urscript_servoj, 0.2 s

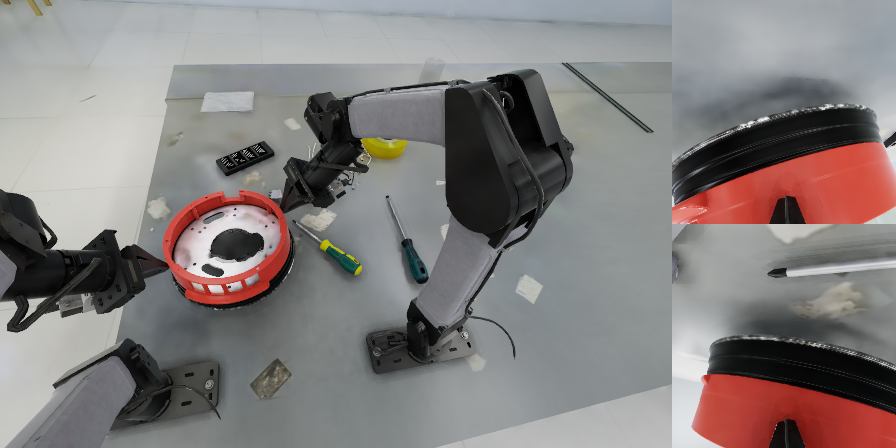R joints 20 100 69 -49 -38 90, 283 -9 96, -10 63 -77, -93 -34 -16, 0. L joints 26 54 35 -62 37 -84, 177 209 99, 37 -48 -79, 91 35 21, 0. Camera -80 1 555, 55 -18 -81, -19 -98 9
servoj([0.3544, 1.7488, 1.2120, -0.8617, -0.6657, 1.5641]) # right
rq_move(255) # right
servoj([0.4479, 0.9368, 0.6158, -1.0834, 0.6471, -1.4613]) # left
rq_move(255) # left

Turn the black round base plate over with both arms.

servoj([0.4516, 1.7296, 1.1375, -0.7115, -0.7421, 1.6098]) # right
servoj([0.3634, 0.9056, 0.5383, -0.9178, 0.7323, -1.5519]) # left
